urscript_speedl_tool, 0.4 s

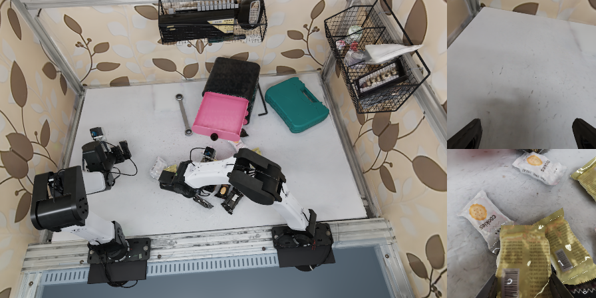R -59 924 432, 32 72 62, 91 -5 -41, 42. L -436 899 534, -13 52 85, 97 -11 21, 90. Camera 969, -1 87 50, 100 1 0

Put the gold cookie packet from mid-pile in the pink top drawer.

speedl(in_tool([0.012, 0.001, -0.011, -0.01, 0.00, -0.01]), a=5) # right
rq_move(148) # right
speedl(in_tool([0.000, 0.000, 0.000, 0.00, 0.00, 0.00]), a=5) # left
rq_move(0) # left
